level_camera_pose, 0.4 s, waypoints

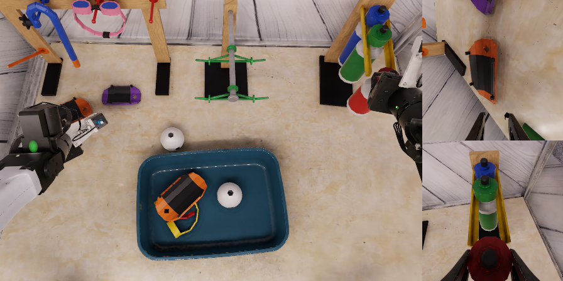R 363 503 313, 14 55 82, 98 4 -20, 46. L -379 680 268, -31 75 59, 37 66 -65, 29. Camera 754, 0 94 34, 100 0 0
R591626328514555582598504480046 L405670317469575559537566435029

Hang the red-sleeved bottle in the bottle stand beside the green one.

R591626333515554583598503480031
